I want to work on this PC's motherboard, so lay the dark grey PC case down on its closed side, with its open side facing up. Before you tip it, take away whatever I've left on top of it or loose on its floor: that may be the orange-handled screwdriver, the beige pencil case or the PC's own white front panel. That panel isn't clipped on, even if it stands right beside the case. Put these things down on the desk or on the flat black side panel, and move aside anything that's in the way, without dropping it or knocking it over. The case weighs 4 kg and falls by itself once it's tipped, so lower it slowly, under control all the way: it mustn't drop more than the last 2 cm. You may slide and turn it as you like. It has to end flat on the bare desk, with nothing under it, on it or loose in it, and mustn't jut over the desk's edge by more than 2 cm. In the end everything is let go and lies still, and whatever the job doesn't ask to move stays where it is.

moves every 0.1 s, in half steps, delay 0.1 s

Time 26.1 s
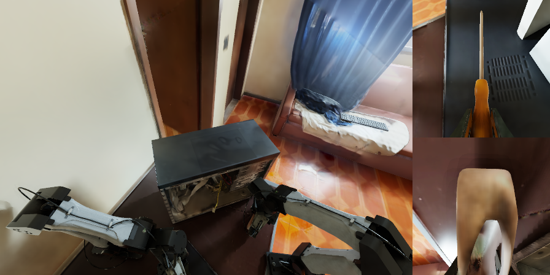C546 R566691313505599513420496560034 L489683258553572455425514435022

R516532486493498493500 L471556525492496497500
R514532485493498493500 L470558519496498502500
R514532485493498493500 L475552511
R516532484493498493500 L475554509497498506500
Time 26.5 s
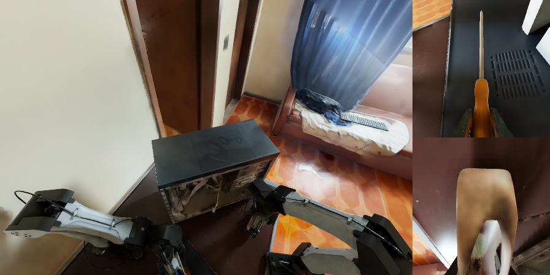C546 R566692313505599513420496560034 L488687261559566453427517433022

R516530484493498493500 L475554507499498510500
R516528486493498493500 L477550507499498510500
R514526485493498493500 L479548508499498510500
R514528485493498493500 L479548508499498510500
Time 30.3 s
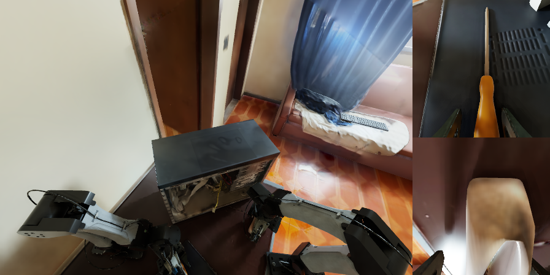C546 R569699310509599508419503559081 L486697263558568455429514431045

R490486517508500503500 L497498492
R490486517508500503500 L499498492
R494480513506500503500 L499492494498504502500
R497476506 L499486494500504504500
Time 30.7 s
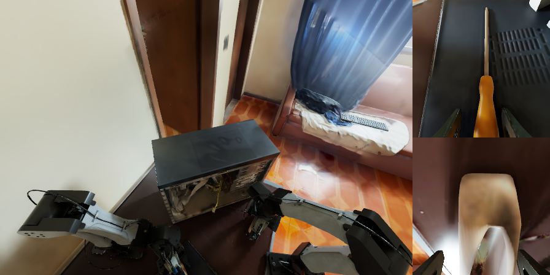C546 R568697312507599511419500559081 L485697263557568454429514431045

R498460502 L502464496499502506500
R496448502 L512444499501502506500
R492436503506500503500 L530426505506496505500
R487432505508500505500 L555408510508490497500
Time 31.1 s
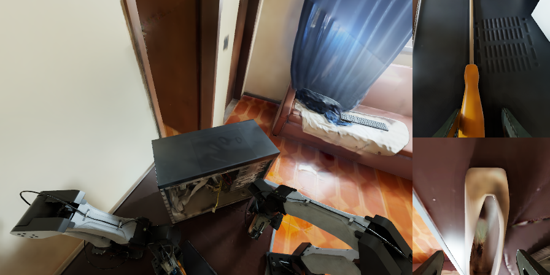C546 R568689311507599510419500559081 L478698262543578453427499432045

R483434504511500511500 L578402523515480492500
R479438508514500518500 L583412535519470494500
R475444505517498524500 L585422546523462496500
R471446505519498528500 L585430552524458499500
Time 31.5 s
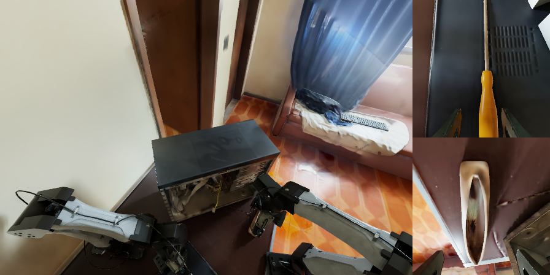C546 R565677313499598519420488558081 L485689266541584464434500425045

R469448505519498530500 L582438556526454499500
R469448507519498532500 L582440560528452499500
R467446508520500536500 L580444561528450499505
R464444512522500539500 L579446565528450497505
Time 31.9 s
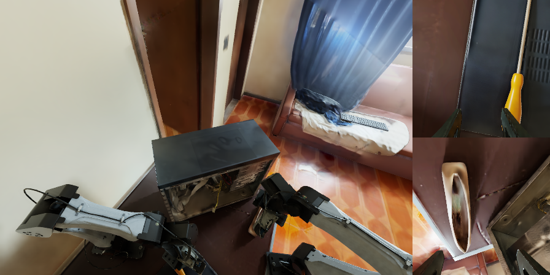C546 R561668313483593531422468554081 L492686274536592485449506414047

R465444510522500539500 L575450567531450495500
R467446510518500536500 L573454567533452494500
R469448509516500536500 L571456568535454494500
R469450509516500538500 L567458570537454494500
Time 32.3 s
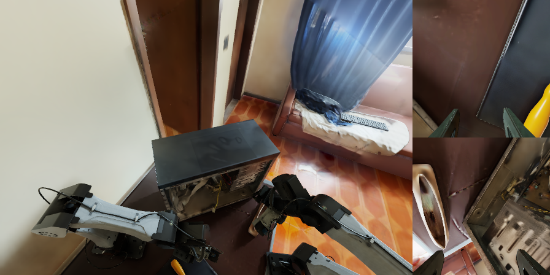C546 R557658315465583544431445547081 L497685283529596506466516407049

R469446509518500540500 L564460572539456492505
R469450505516498538500 L562462573541458493505
R472458503512496536500 L560462573543460491500
R472464503510496535500 L560460573545462491500
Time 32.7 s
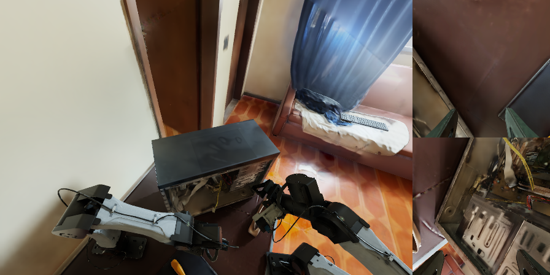C546 R552645317447564556446424536081 L502685293518594528481532407053

R472466503510494535500 L558458573547464489500
R472468503510492533500 L560456573550466487500
R473466503510490533500 L560454571554468486500
R473468505510490533500 L560452571556470486500
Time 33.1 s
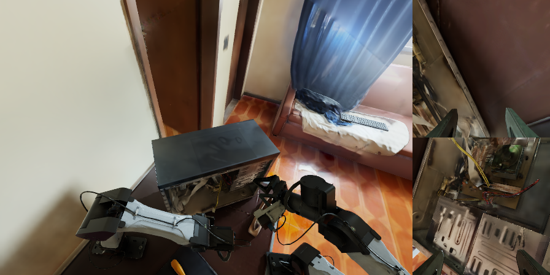C546 R548633319434543562462410522081 L506685302507586550490551414053

R475464503510488533500 L565450570556474484500
R475464503508486533500 L567448566556476482500
R475466503509486531500 L571444564557478480500
R478474502505486529500 L570444558555480478500
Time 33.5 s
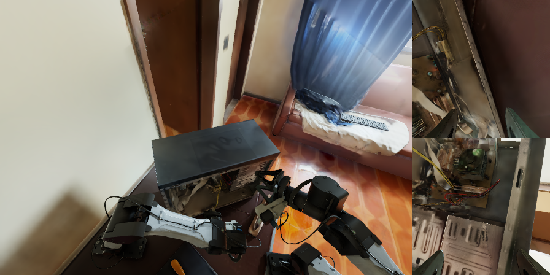C546 R545622321425520562480402507081 L511684310497571570495570429053

R482490500500488520500 L563446545547484475500
R486498502496490516500 L558448539541486472500
R487500505496492514500 L557448535535490472500
R489504507495494511500 L555452530531492473500
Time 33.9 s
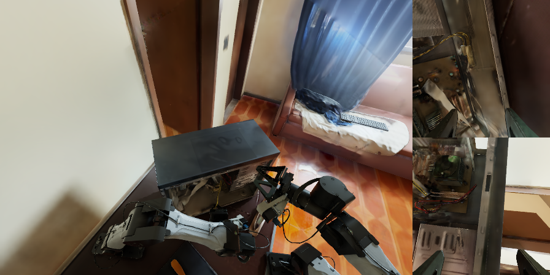C546 R543615320420507559491400499081 L517682315494558581499582442053

R491512507493494509500 L547456527529492475500
R491516509493496509500 L543458527525492477500
R493520511491496505500 L538462524521494478500
R493522511491496505500 L538462522521494476500
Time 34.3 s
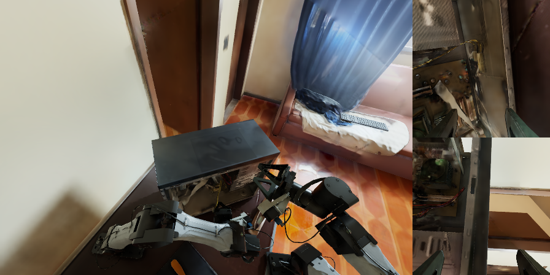C546 R543612320418501557496400497081 L520681317494551586502586449053

R492516513493496505500 L538462524521494478500
R492516513491496507500 L540462525521494478500
R492524513490498503500 L534464522517494478500
R495530511488500501500 L530464519513496477500
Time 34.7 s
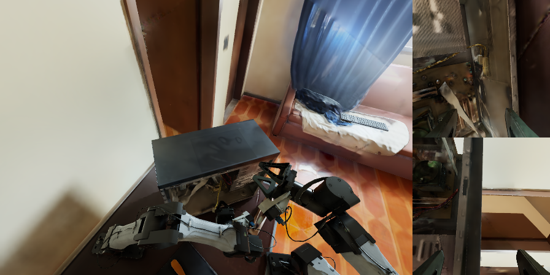C546 R542609320417497556500400495081 L522680318493546588503589454053

R495530511490500499500 L526466517510496479500
R495530511490500499500 L524466515510496481500
R495530511490500499500 L524468515510496481500
R495530511490500499500 L524470515510498481500
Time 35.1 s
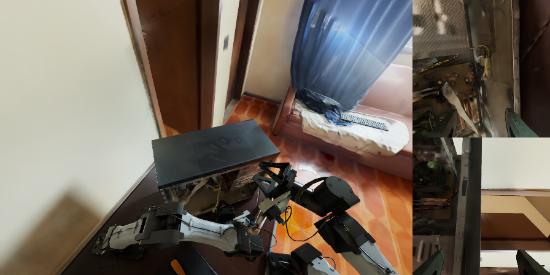C546 R542610320417498556500400496081 L523679319494545589505589455053

R497524510492500499500 L519476512508498485500
R497514506 L511482507505498491500
R500504502 L508488503503500492500
L504496500
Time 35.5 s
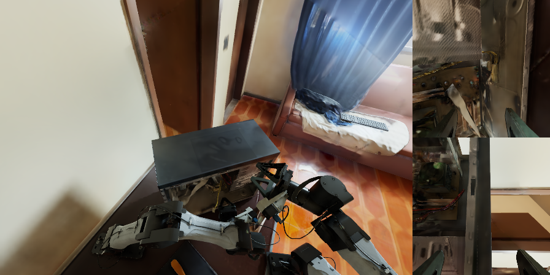C546 R542613321417500556500400499081 L525676320495542591511590458053

hold
hold
hold
hold
hold
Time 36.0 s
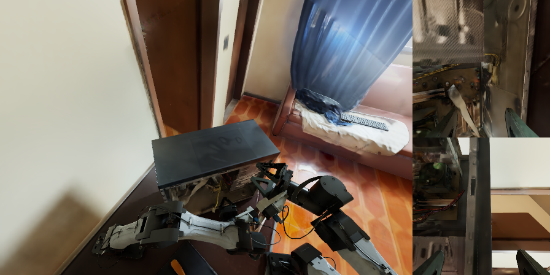C546 R541613321417500556500400500081 L526676321496542591512590459053

L496500500
L496500500
L496500500
hold
hold
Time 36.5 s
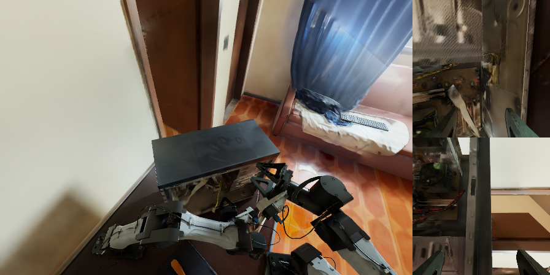C546 R542613321417500556500400500081 L525676321496542591511590459053

hold
hold
R491500507
R483500512
R465504524
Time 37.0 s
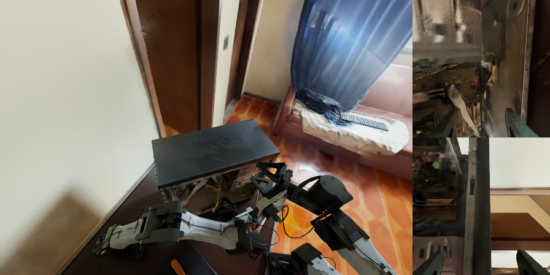C546 R541613322417500555500400499081 L525677321496542591510590459053

R452502533
R449500541
R451494543500506500500
R460478536504508502500
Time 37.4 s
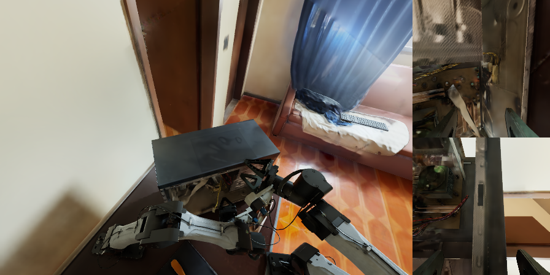C546 R531618328415504553498400503081 L525676321496542591511590459053

R467466528506508505500
R478464520508506505500
R484464514508506505500
R491464507506504505500
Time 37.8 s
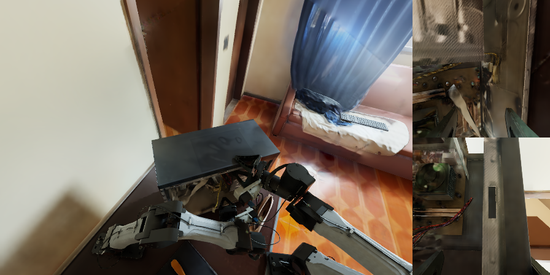C546 R526619333416504554497400503081 L525676321496542591511590459053

R496464504506504505500
R498462502506502505460
R498464502506502505460
R498480500502502502460
